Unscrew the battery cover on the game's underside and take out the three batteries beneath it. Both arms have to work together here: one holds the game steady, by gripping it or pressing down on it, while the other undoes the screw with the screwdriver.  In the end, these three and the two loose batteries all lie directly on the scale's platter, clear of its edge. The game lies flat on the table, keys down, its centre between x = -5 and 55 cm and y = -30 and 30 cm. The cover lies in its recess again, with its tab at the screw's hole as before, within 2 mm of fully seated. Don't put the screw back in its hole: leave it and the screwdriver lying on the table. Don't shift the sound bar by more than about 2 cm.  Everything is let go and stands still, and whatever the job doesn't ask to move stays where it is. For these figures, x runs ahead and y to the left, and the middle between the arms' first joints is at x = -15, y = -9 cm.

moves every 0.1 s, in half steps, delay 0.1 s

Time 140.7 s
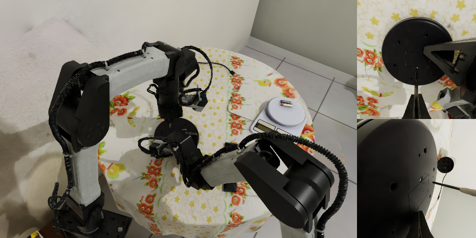C552 R503666370492549587496413549000 L492648372500600500518500402004

R499514496 L498516499
R499514496 L500512498
R499514496 L500506502
R501514496
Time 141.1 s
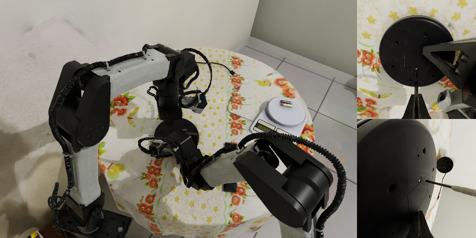C552 R503666370492548587497412548000 L491650371500600500518500402004

R500514494495496497500
R501514496495498497500
R500512494495498497500
R500512494495498495500
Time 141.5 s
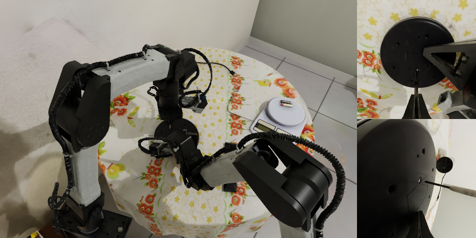C552 R503666370491548587497412548000 L492650372500600500518500402004

R501512496495498495500
R503512495495498495500 L500502498
R503512495495498497500 L498504499
R501512496495498497500 L500506498498498500496
R500512494495498497500 L500504500
R500512494495498497500 L500504502
R500512494495498497500 L500506502498498500496
